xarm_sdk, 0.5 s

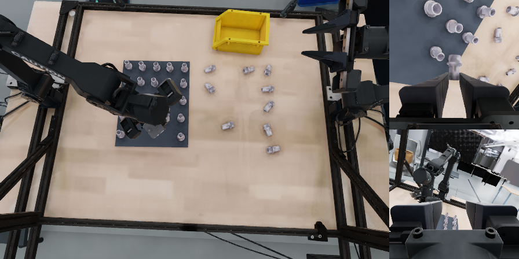R 6 -213 358, 2 100 -8, 94 1 35, 35. L -57 87 93, 20 -44 -88, 51 -72 47, 15. Camera -296 -3 768, 28 0 -96, 4 -100 1
right.set_servo_cartesian([5.5, -213.0, 357.8, 102.2, -68.9, 167.6])
right.set_gripper_position(369)
left.set_servo_cartesian([-57.2, 87.2, 93.3, 151.7, 4.6, 33.2])
left.set_gripper_position(157)

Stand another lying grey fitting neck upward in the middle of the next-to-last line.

right.set_servo_cartesian([5.0, -209.0, 353.3, 104.9, -68.9, 165.2])
right.set_gripper_position(375)
left.set_servo_cartesian([-53.7, 108.4, 86.8, 152.5, 22.0, 48.1])
left.set_gripper_position(0)
